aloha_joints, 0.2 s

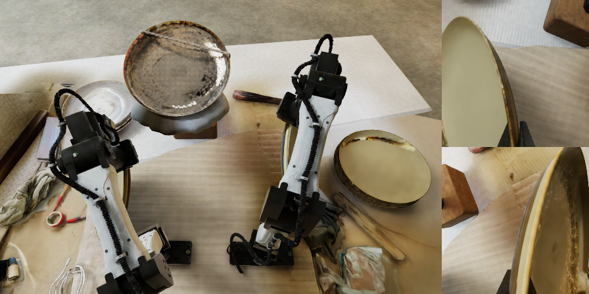R joints -18 88 107 -85 -14 8, 318 -225 298, 44 10 -89, -34 -90 -26, 8. L joints 29 58 74 -78 12 2, 203 232 258, 51 4 -86, 35 -92 16, 6. Camera -142 -46 858, 54 2 -84, 2 -100 -1
[0.505, 1.009, 1.294, -1.354, 0.209, 0.041, 0.07, -0.322, 1.544, 1.863, -1.475, -0.237, 0.137, 0.08]

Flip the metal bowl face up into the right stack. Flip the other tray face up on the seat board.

[0.338, 0.806, 1.059, -1.072, -0.217, 0.156, 0.00, -0.314, 1.531, 1.907, -1.434, 0.069, -0.028, 0.00]
